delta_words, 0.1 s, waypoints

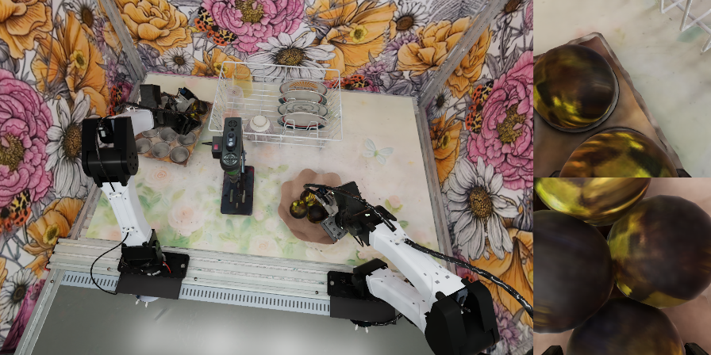R 230 847 296, -5 93 36, 77 -20 61, 69. L -258 840 670, 48 69 55, 75 0 -66, 57. Camera 895, 2 89 46, 100 -2 0

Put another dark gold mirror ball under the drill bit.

R left 2 away 4 tipaway 1 ccw 1 close 5 L left 1 down 5 near 1 tipnear 2 ccw 1 tipleft 1 open 14
